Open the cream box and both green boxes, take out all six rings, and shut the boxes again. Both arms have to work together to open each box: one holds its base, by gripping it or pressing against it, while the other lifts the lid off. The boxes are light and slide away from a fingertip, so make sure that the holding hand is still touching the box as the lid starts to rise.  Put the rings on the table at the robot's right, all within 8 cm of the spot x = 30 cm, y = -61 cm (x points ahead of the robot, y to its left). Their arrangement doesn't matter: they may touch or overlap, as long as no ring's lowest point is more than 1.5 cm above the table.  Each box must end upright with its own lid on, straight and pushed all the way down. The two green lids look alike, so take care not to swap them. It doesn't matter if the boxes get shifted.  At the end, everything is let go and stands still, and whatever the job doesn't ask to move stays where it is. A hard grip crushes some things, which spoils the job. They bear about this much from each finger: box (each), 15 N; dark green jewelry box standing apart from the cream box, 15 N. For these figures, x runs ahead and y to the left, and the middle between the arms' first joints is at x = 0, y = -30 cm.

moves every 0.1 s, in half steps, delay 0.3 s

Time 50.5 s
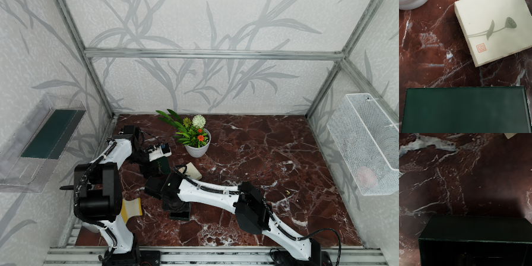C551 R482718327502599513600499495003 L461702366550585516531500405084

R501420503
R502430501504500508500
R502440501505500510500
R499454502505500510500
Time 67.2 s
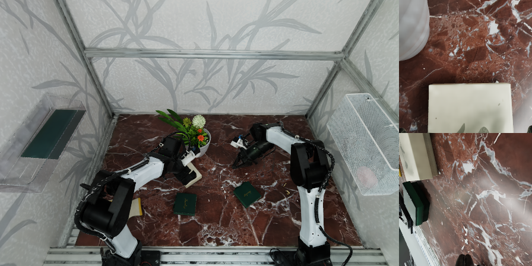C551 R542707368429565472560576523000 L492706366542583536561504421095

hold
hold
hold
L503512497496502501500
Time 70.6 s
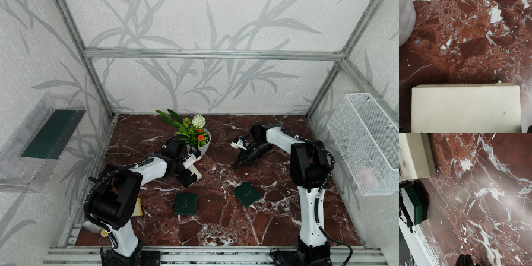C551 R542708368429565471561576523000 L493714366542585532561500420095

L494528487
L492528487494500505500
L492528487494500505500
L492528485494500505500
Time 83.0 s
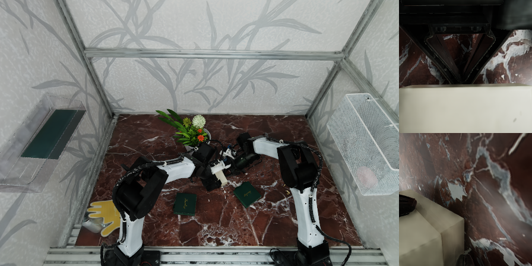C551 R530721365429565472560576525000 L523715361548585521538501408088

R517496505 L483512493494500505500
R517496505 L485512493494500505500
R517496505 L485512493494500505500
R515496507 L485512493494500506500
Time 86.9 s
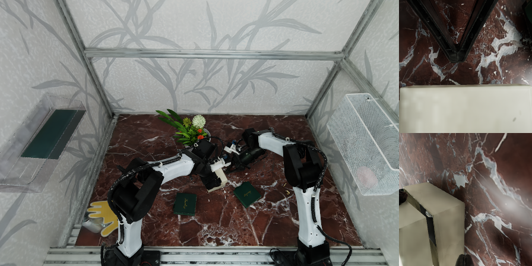C551 R535715367430565471560576524000 L522711359546587519538500407088

R501494498 L506472506
R500494500 L507478504
R500494500 L504490501
R500496500
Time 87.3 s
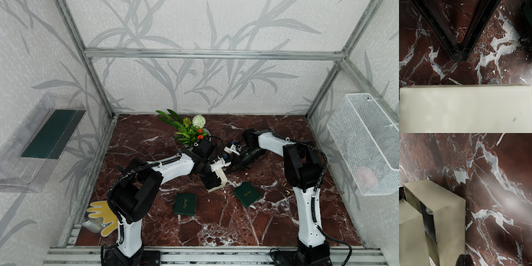C551 R535715366430565470561576524000 L522709360547586519538500407088

L501504496
L501504498
L501504498
L501504498
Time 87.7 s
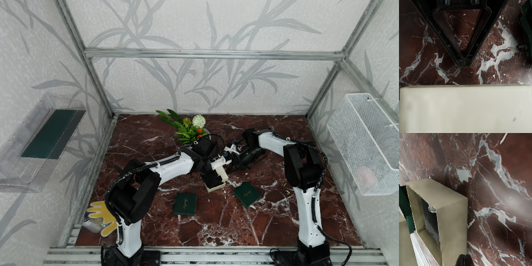C551 R535714366430565471560576524000 L522707360548586520538501407088

L501504498
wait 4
R500502500504504487524 L480494491497502501500
R500500500510508474524 L461486483497504503500
R499490491520512458515 L430470476497506503500
R491480482525512447500 L404460472499506504500
R484474472531514436500 L380464468499508502500
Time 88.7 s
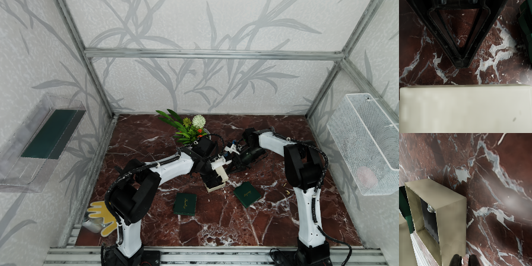C551 R536714366433569473564573524023 L521706360548586519537500407088

R484474470535516429500 L367478464499512502500
R489486463536520426500 L360498458499512504500
R491492462539520424500 L361510456497514503500
R498506461537520430500 L379516457497514501500
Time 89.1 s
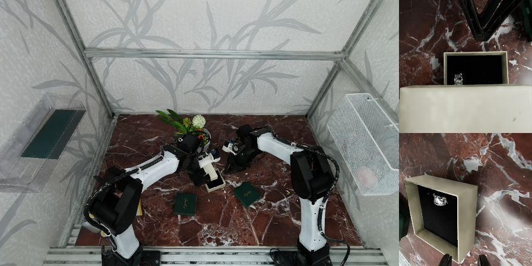C551 R532707361453587486581549533023 L504698358549585521538501408088

R501512465535520436500 L395518460497514501500
R495514469525512453500 L420518468497508501500
R484512472516506469500 L438516476496502501500
R490510486510504482500 L466512481
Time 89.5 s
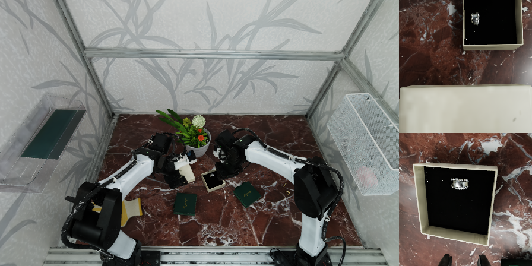C551 R526704352483598504591514538023 L482699355548585521539501408088

R496508501507506490500 L485510482
R501512509504506493500 L498508480496506499500
R501512509504506495500 L497508482
R499512508503504497500 L497508482
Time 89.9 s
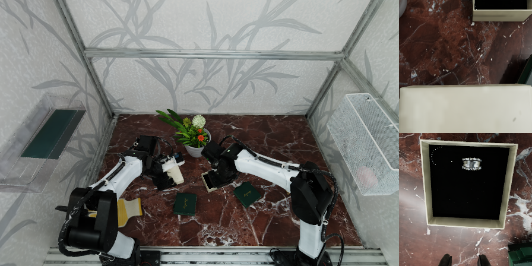C551 R524704347494599510592502539023 L475700354547586522539502408088

R498512508503504497500 L497508482
R498512506 L499506485
R497512503 L499504491
R495510503
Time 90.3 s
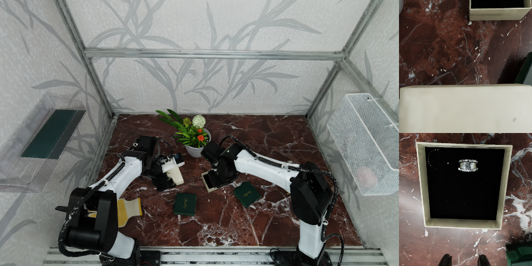C551 R525704348495599512592500538023 L475700353548586520538501407088

R496506501
R494502500
R496498501
hold
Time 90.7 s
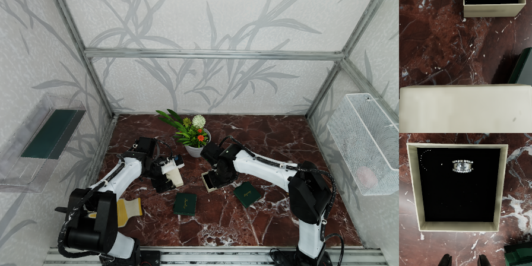C551 R525706348497599512593498537023 L475701351548586519537500407088

hold
hold
R497500503498480499495
R496500507499462497495
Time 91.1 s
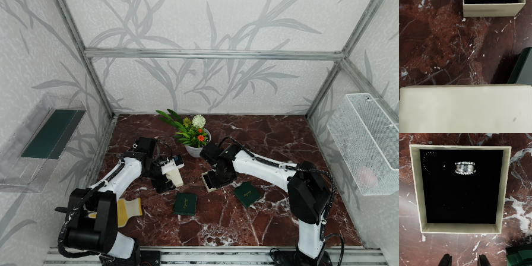C551 R525706348497599512593499537023 L475701351548586519537500407088

R492504512499440497500
R495508515497426495500
R495510517497414495500
R493510521497408497500
R495510523497404497500
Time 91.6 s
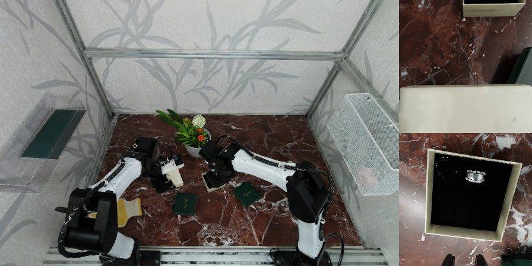C551 R523706350495599513582497557019 L475701351548586519537500407088

R493510521499402497500
R494510519499400497500
R495510517499398497500
R494510519499398497500
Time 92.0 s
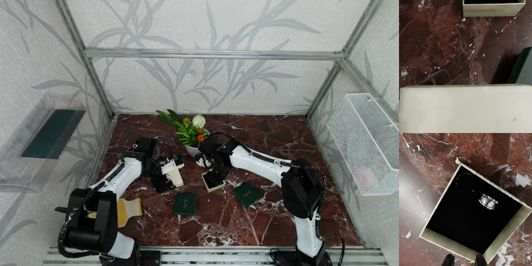C551 R521707355492599511551495586019 L475701351548586519537500407088

R496512518501398498500
R498512514500404500500
R499514510500408500500
R496516511499424502500
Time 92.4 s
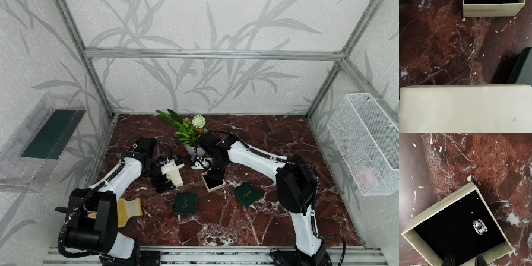C551 R519707360488599510506491599019 L475701351548586519537500407088

R495518509497440501500
R496528505495462503500
R497534501495480503500
R501536496494492505500
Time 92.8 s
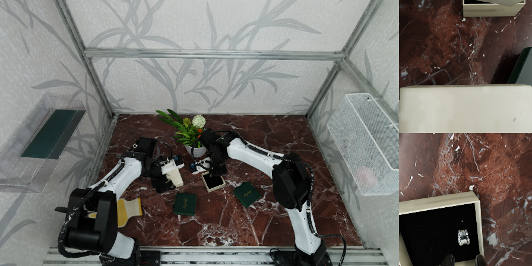C551 R517709364486599508469488594019 L475701351548586519537500407088

R502538494492496504500
R508540488491498501500
R511542485488498498500
R514536481488498498500
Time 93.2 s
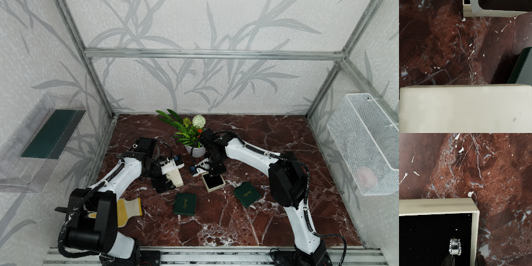C551 R517712365485599508462487592019 L475701351548586519537500407088

R512530483488498498500
R514530481488498498500
R514530481488498498500
R515530480486498498500
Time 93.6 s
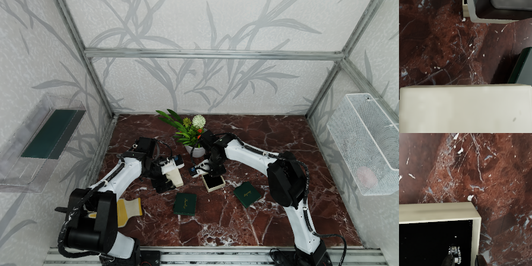C551 R516714365484598509462486592019 L475701351548586519537500407088

R515530480486498498500
R515528480486500498500
R513528479489500496500
R513526479489500494500
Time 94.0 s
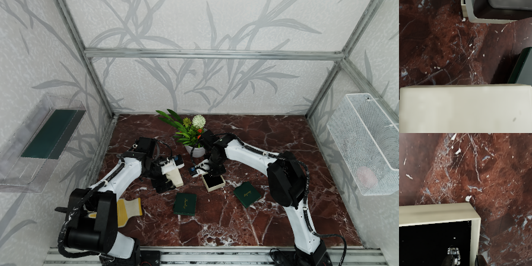C551 R516714366483598509462485591019 L475701351548586519537500407088

R509514486493500496500
R511514487493500496500
R511514487493500496500
R511514487493500496500
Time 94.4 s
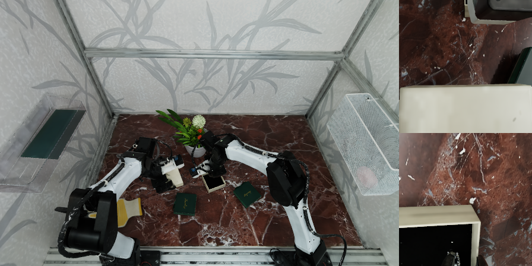C551 R516715365483598507462487592019 L475701351548586519537500407088

R511514487493500496500
R511516487493500496500
R511514487493500496500
R511516487493500496500
R511516487493500496500
R511516487493500496500
R515498480490500493500
R521480473488500490500
R525462474487498489500
R526446477488498492500
R542440486485494493500
R562442490483492495500
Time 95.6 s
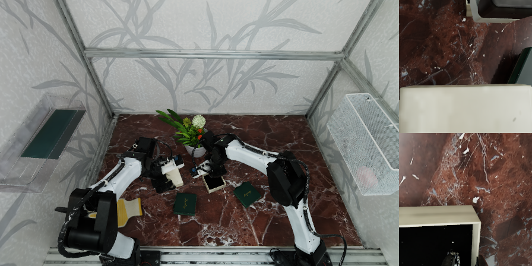C551 R518715363485599503462492592019 L475701351548586519537500407088

R564448504488498498500
R555452511494502500500
R526452510
R506454506505500506500
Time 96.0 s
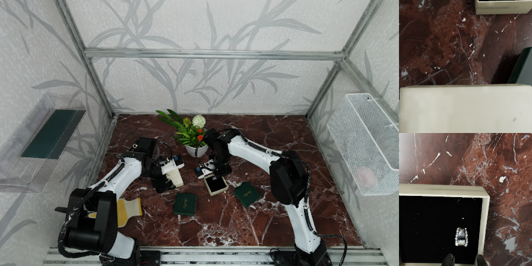C551 R526712362491599493461502592019 L475701351548586519537500407088

R495452503506498508500
R492454504506498508500
R492454504508498507500
R492454506508498507500
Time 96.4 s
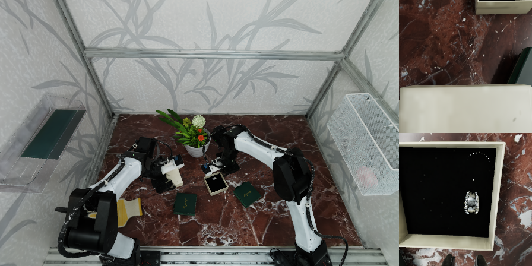C551 R531712363492599491463506593019 L475701351548586519537500407088

R492456506508500507500
R492462506506500506500
R495478503
hold
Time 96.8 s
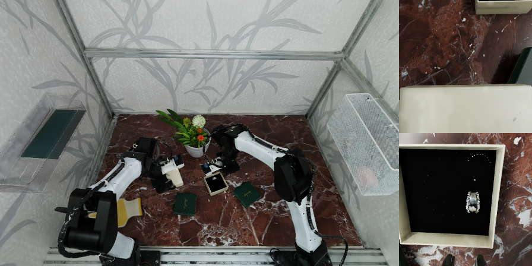C551 R531709363490599492462503592019 L475701351548586519537500407088

R501506498
R501508498
R500508500
R500508500
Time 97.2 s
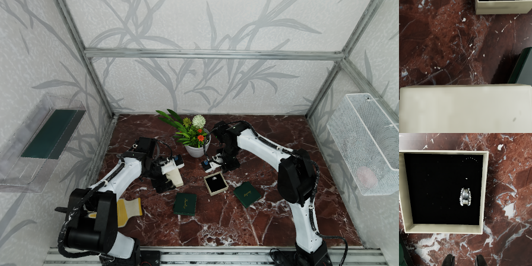C551 R530705364488599494462501592019 L475701351548586519537500407088

R500508500
R500508500
R500508500
R500508500
R500506500
R476512503509500505500
R451518503520502510500
R440526491522500509500
R437518486524500510500
R457508497522500509500
R477506505517502507500
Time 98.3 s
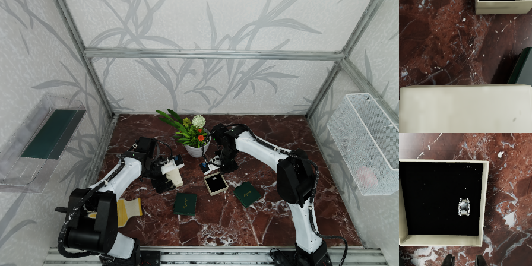C551 R526710361487599496460499592019 L475701351548586519537500407088

R491506514513504506500
R495510515511504504500
R499512510508504501500
R505512506506502500500
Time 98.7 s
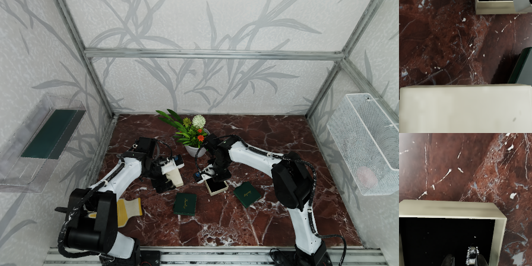C551 R521715358485599500459494591019 L475701351548586519537500407088

R505508506505502497500
R505504506505502497500
R503502505505502497500
R503502505505502497500
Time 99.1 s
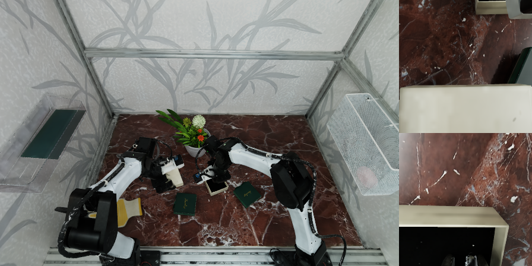C551 R521717358484599501459493591019 L475701351548586519537500407088

R505502506
R505502506
R505502504
R505502504
R504502501
hold
R504500501
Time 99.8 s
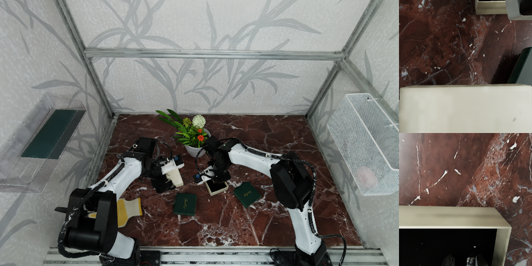C551 R521717358484599501459492591019 L475701351548586519537500407088

hold
hold
hold
hold
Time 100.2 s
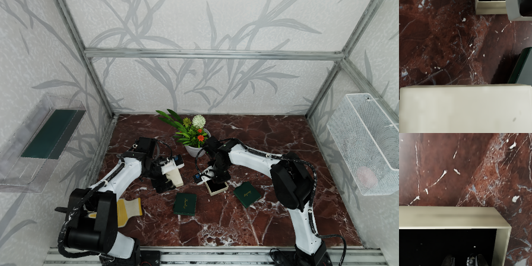C551 R521717358485599502459492591019 L475701351548586519537500407088

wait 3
R502500501500500500495
R502500501500500500495
R499502502500500500495
R497500501500500500495
R497500501499500502495
R497500501499500502495
R496500499499500502495
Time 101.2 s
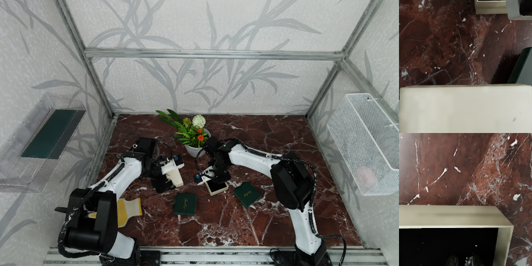C551 R521717358485599502459492591011 L475701351548586519537500407088

R497500497499500502495
R497500497
hold
hold
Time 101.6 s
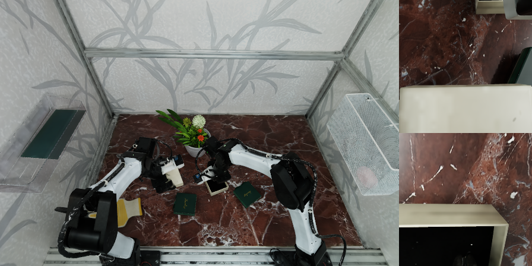C551 R521717359486599504460491591003 L475701351548586519537500407088

R499500497497500501508
R496492501
R492482504
R491464503
R491448503
R494438500
R499432496
R499436496
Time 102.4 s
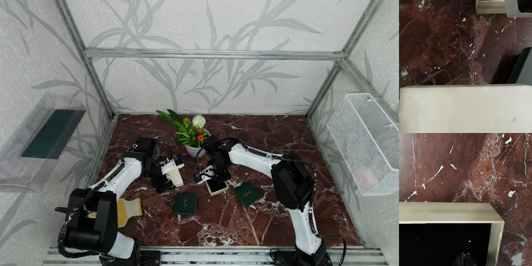C551 R521715359486599503459491591003 L475701351548586519537500407088

R499436497
R496444501
R494454500503500505500
R493462502503500505500
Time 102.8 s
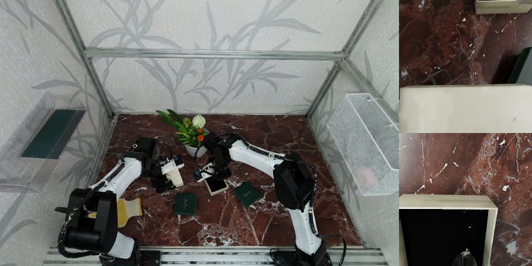C551 R522710359487599502459493591004 L475701351548586519537500407088

R492464504505500506500
R492464506504500508500
R490464505504500508500
R490468505504500508500
